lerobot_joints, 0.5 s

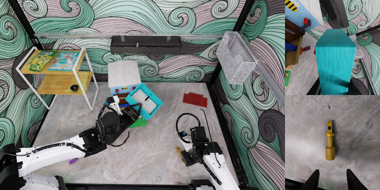R joints 3 53 31 -55 -3 -19, 164 -286 71, 23 7 -97, 37 -93 2, 46. L joints -56 81 54 18 -23 -68, 298 -39 303, 82 -55 -13, -15 -42 89, 39. Camera -124 -68 885, 65 1 -76, 1 -100 0
{"right_j1.pos": 3.1, "right_j2.pos": 53.2, "right_j3.pos": 31.2, "right_j4.pos": -55.5, "right_j5.pos": -3.4, "right_j6.pos": -18.9, "right_grip.pos": 49, "left_j1.pos": -56.0, "left_j2.pos": 81.0, "left_j3.pos": 54.2, "left_j4.pos": 18.2, "left_j5.pos": -22.9, "left_j6.pos": -68.2, "left_grip.pos": 42}

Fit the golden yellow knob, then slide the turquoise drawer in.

{"right_j1.pos": 3.3, "right_j2.pos": 53.8, "right_j3.pos": 30.0, "right_j4.pos": -55.0, "right_j5.pos": -4.2, "right_j6.pos": -18.6, "right_grip.pos": 50, "left_j1.pos": -56.0, "left_j2.pos": 81.0, "left_j3.pos": 54.2, "left_j4.pos": 18.2, "left_j5.pos": -22.9, "left_j6.pos": -68.2, "left_grip.pos": 0}
